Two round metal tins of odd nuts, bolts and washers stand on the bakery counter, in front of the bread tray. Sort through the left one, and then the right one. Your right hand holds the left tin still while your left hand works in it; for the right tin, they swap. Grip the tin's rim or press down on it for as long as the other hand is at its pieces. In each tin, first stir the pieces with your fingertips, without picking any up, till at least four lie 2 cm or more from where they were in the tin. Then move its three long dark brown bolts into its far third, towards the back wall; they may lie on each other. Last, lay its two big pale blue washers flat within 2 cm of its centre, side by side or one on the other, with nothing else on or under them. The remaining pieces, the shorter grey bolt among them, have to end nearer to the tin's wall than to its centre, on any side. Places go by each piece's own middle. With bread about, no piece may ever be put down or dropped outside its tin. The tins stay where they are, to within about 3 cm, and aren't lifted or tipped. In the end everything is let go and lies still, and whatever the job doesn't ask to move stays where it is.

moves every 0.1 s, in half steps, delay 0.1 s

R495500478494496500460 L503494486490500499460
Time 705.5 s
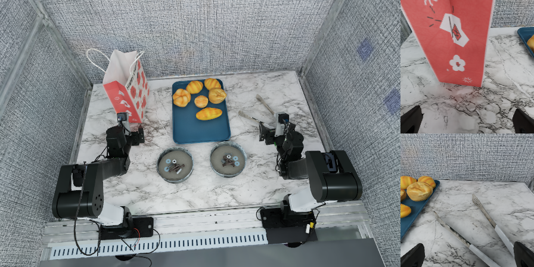C560 R570709382485521597599501515095 L418713381491543590600508506095

R493502457488494497460 L506490472482500499460
R474490430488490497460 L511472453472498498460
R455484415490488497460 L516456443468496496460
R416500401484482495460 L537466424452496495460
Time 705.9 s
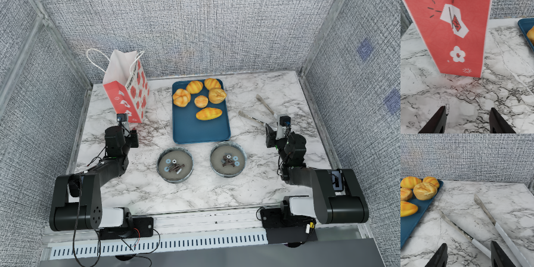C560 R567705376482521596598501518036 L419711377491550586600508506036

R394520395478482493473 L552490405434494496473
R376530400476482495490 L569522390420494497490
R373532410478484495500 L571540382412492499500
R371538420482486493500 L574544378412492501500
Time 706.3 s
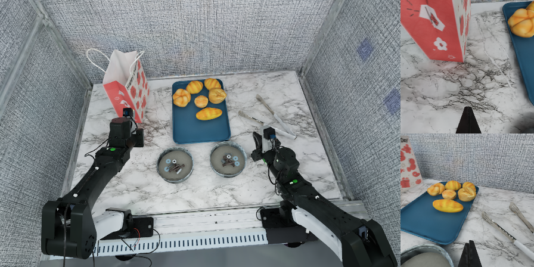C560 R543698358460518590592501540000 L431704368496569572600505500000

R366528428488488495500 L573542382416492503500
R356514433494486500500 L577540389420492503500
R342492436499484510500 L579536395422494501500
R333484442503480516500 L580536407428494502500
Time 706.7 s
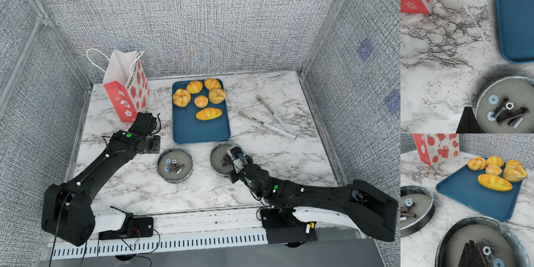C560 R514713339445537574579495561000 L449710353498593536600504494000

R325486441503474518500 L583536417432496498500
R342492458501476518500 L572540430442496498500
R360498469499478516500 L560538444452498499500
R404494490499486514500 L535528458466498500500
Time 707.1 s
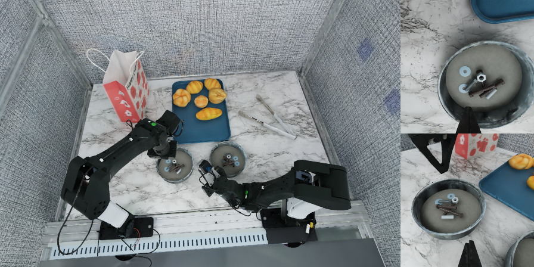C560 R491717330435539565569495572000 L462716346499599511600501492000

R436496498499490512500 L518516473478498501500
R466490502499496510500 L505502482488498501500
R478488503502498508500 L501496488492498502500
R482482501502498508500 L499496490494498502500
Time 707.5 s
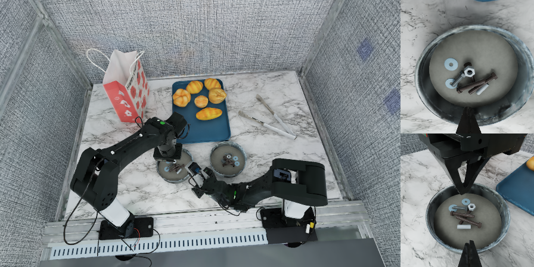C560 R483719329431538562566497575000 L466719343501600502600500492000

R484482503502498508500 L499496490494498502500
R484484503502500506500 L497496490494498502500
R486486503502500506500 L497496490496498504500
R488488501 L496498492
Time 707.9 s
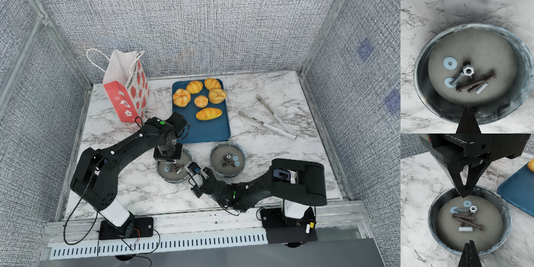C560 R481718330430536562566499575000 L466719343501600501600499492000

R496494502 L498498494
hold
hold
hold
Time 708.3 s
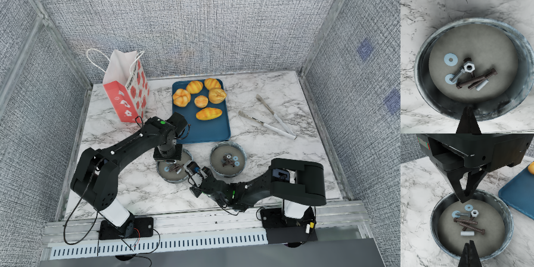C560 R481717330430535562566500575000 L466719342500600500600500493000

hold
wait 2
R497516512500500502500
R493530522502498504500
R499542518500498500500
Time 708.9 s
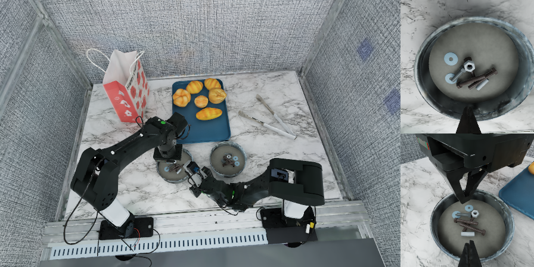C560 R480719330430535562566499575000 L466719342500600499600500493000

R504538508
R502522496
R504522494500498504500
R508528493 L494514494504508496516
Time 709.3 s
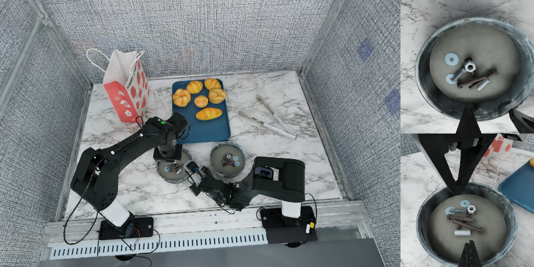C560 R480725333430535562566499575000 L465719342499600500600501493000

R510530495 L489528483510516493516
R506530496 L488552465508518495512
R504534496 L495558458506518494500
R508534496496498492500 L504560474506514494500
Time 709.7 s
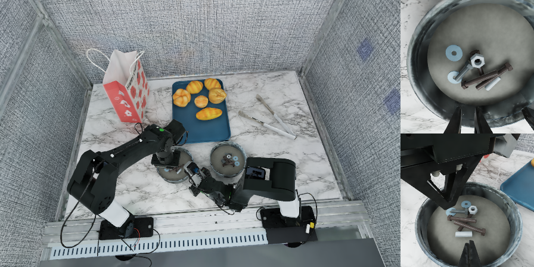C560 R479726333429531563566501575000 L463725336499600498599501488015

R510536495497498488500 L505560490504508496500
R512536493495498486500 L502546502504504496500
R512536493495498486500 L502540502
R514536495495498486500 L500530498500502498500
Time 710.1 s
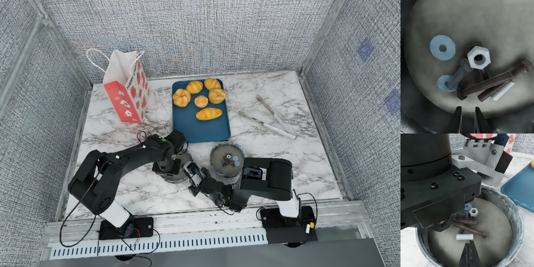C560 R478726333428529563567502575000 L463734334499600499599501484015

R514536495495498486500 L498522496
R512536493495498486500 L498516496
R512536493495498486500 L496512494
R514534495497498486500 L496510494
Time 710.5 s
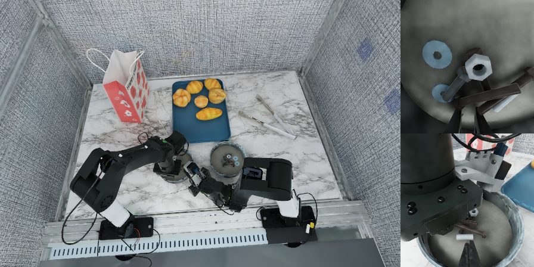C560 R478726333428530563567502575000 L463736334499600500599500484015

R514532495497498488500 L495510492
R512532495497498488500 L495508492
R512532495497498488500 L495508492
R514532495497498488500 L496506494
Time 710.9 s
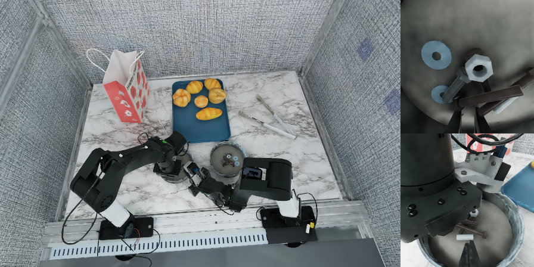C560 R478726333428529563567502575000 L463736334500600500599500484015

R514532495497498486500 L496506494
R514532493497498486500 L496506494
R512532493497498486500 L500500496496500502500
R514532493497498486500 L504494496
R514532495497498486500 L509494517
R514532495497498486500 L518496539
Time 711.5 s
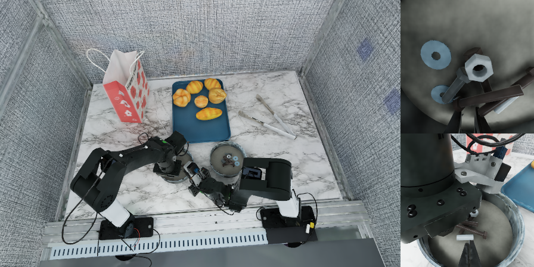C560 R478726333428529563567502575000 L463736334499600499599501484015

R514532495497498486500 L525496554
R514532495497498486500 L529496558
R514532495497498486500 L531496558
R514532495497498486500 L533496558
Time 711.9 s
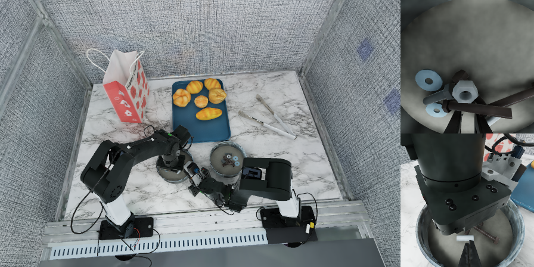C560 R478726333428529563567502575000 L467736341498600497599502483015

R514532493497498486500 L528494562
R512532493497498486500 L524494564502500498500
R514532495497498486500 L500490558504500496500
R514532495497498486500 L479486553506502496500
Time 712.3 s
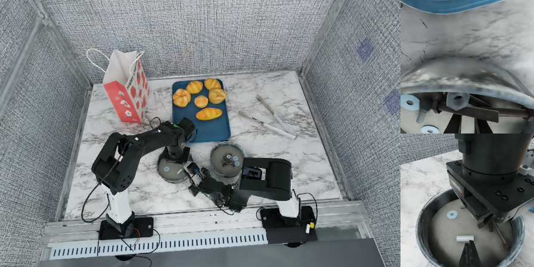C560 R478726333428529563567502575000 L471736349498600498598501483015

R514532495497498486500 L464486524506500496500
R514532493497498486500 L464484506508498495500
R514532495497498486500 L482486473506498496500
R514532495497498486500 L495486456504496498500
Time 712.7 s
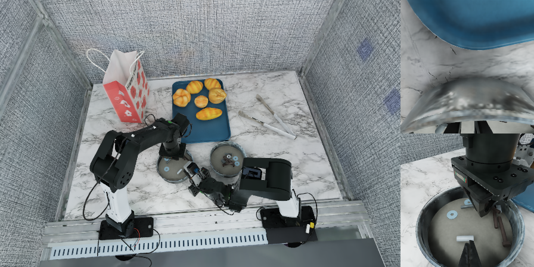C560 R478726333428529563567502575000 L466736352500600500599500484015

R514532495497498486500 L517490455500496500500
R514532493497498486500 L533492458498496500500
R514532493497498486500 L542494476498496502500
R514532495497498486500 L545496491496496502500
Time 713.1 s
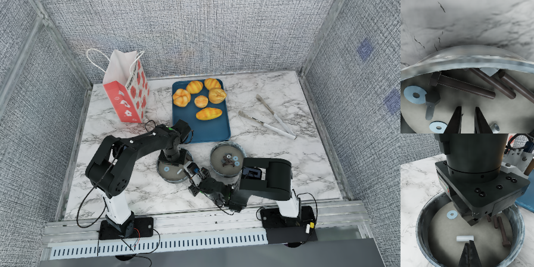C560 R478726333428529563567502575000 L468737345499600499598501483015

R514532495497498486500 L539496520498498500500
R514532495497498486500 L531494542
R514532495497498486500 L515494553
R514532495497498486500 L501492556
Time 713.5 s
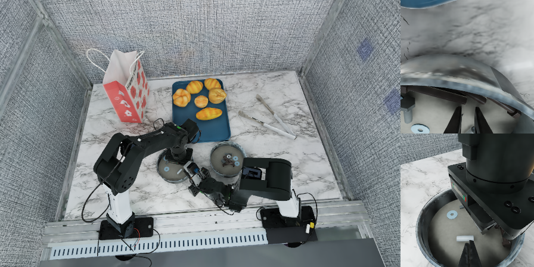C560 R478726333428529563567502575000 L474736348498600498598502482015

R514532493497498486500 L489488543
R512532493497498486500 L486484531502498498500
R514532495497498486500 L495466520504504496500
R514532495497500486500 L497448514504508496500
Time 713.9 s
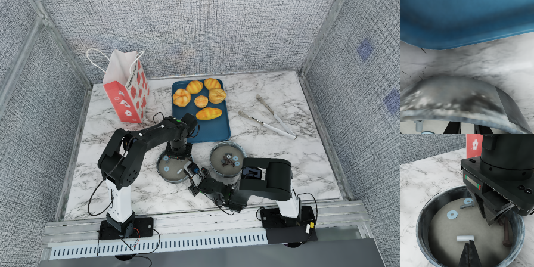C560 R478726333428529563567502575000 L472736352497600496599502483015

R514532495497498486500 L494436506506532496500
R514532495497498486500 L490430497508554495500
R514532495497498486500 L483436485508584495512
R514532495497498486500 L475448476508604495512
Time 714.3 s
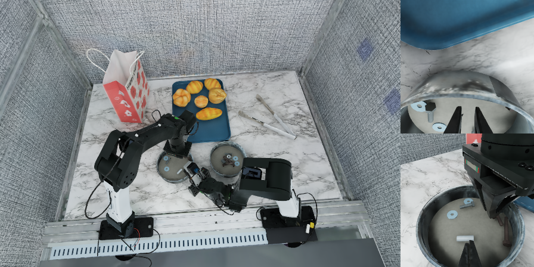C560 R478726333428529563567502575000 L472731352499600498594500467018

R514532495497498486500 L466468464506618498506
R514532495497498486500 L464476462504626500500
R512532493497498486500 L468480464504622500500
R512532493497498486500 L472480468504616498500
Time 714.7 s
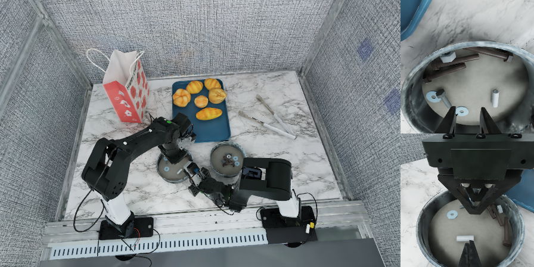C560 R478726333428529563567502575000 L468727346499600499563500423026

R514532495497498486500 L482484475502586500500
R514532495497500486500 L489488479500558500500
R514532495497498486500 L499488490500534498500
R514532495497498486500 L498488492500518498500
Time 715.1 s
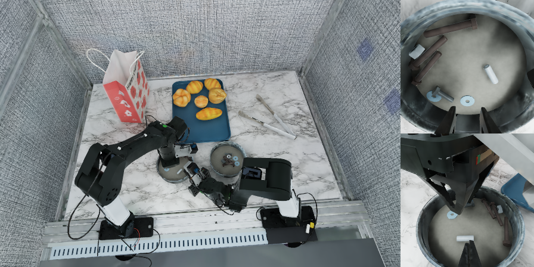C560 R478726333428529563567502575000 L464727342498600498527499404026

R514532495497500486500 L500486498502508496500
R514532495497498486500 L502486498502504496500
R514532495497498486500 L502486498
R514532495497498486500 L502486498
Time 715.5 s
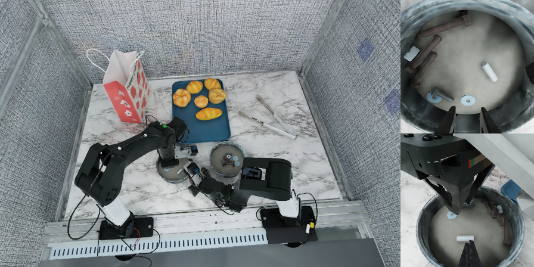C560 R478726333428529563567502575000 L464727341497600498522499402026

R514532495497498486500 L502488498
R514532495497498486500 L500492498
R514532495497498486500 L500496496
R512532493497498486500 L500500496
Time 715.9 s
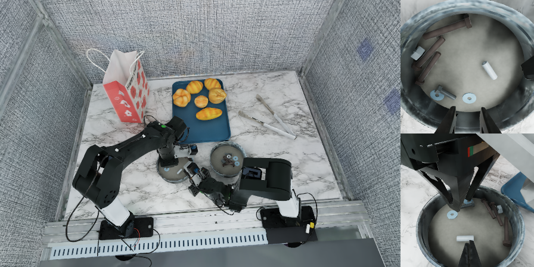C560 R478726333428529563567502575000 L464726342499600500521501402026

R512532493497498486500 L502500496
R514532495497498486500
R514532495497498486500
R514532495497498486500
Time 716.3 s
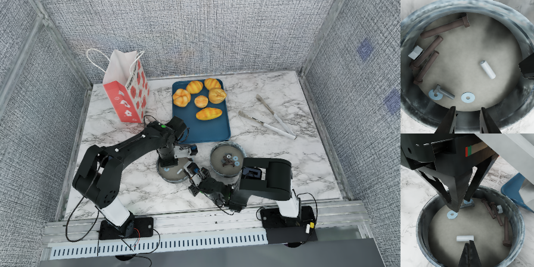C560 R478726333428529563567502575000 L464726341499600499521500402026

R514532495497498486500
R514532495497498486500
R514532493497498486500 L526506496487454487495
R514532493497498486500 L553514491471410476495
R514532495497498486500 L563526492466384472500
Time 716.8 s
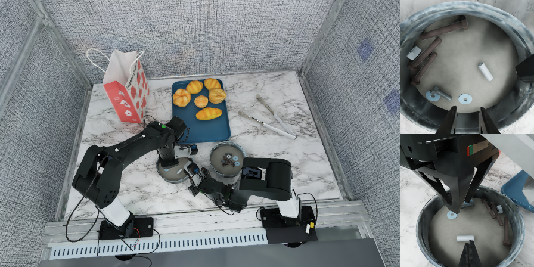C560 R478726333428529563567502575000 L466726340502600497529496405024

R514532495497498486500 L562536496464378472500
R514532495497498486500 L542538499477418483500
R514532493497498486500 L526540500489458491500
R514532495497498486500 L512534497494484498500
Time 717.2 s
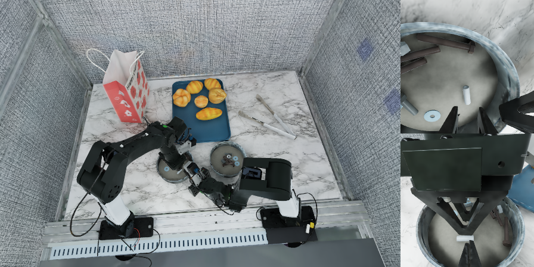C560 R478726333428529563567502575000 L473729338517598487568479430022

R514532495497498486500 L506528494498494502500
R514532495497498486500 L502520496
R514532493497498486500 L504516498
R514532493497498486500 L504512502
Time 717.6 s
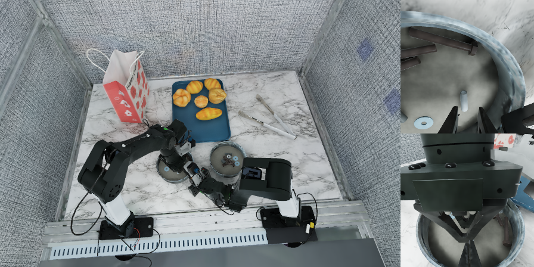C560 R478726333428529563567502575000 L473732337518597487571478434022

R514532495497498486500 L504512504
R514532495497498486500 L502512502
R514532495497498486500 L502512502
R514532495497498486500 L502512502
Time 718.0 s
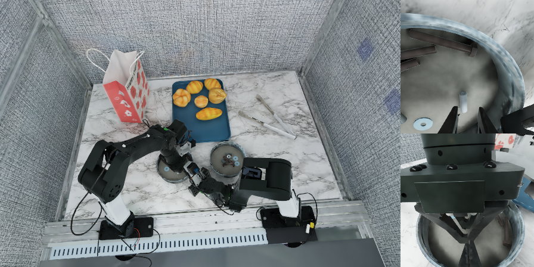C560 R478726333428529563567502575000 L473732337518597487571478434022

R514532495497498486500 L500510500
R514532493497498486500 L498508500
R512532493497498486500
R514532495497498486500
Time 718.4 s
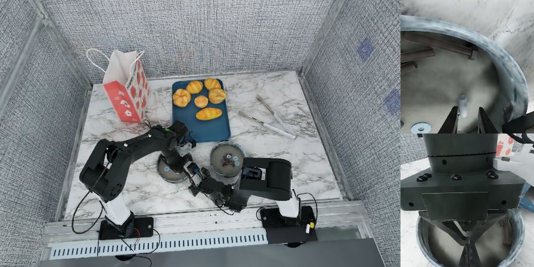C560 R478726333428529563567502575000 L474733337518597487572478434022

R514532495497500486500
R514532495497498486500 L496512498496500504500
R514532495497498486500 L494522494492500505500
R514532495497500486500 L493524492490500505500
R514532495497498486500 L494520494492500504500
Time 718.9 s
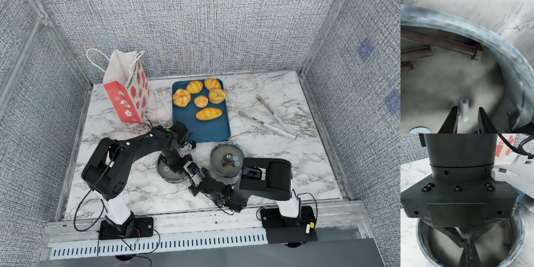C560 R478726333428529563567502575000 L473735337516597484572477435022

R514532495497498486500 L494518494494500504500
R514532495497498486500 L493526492490502505500
R514532495497498486500 L493526492490500505483
R514532495497498486500 L493524492492500505483
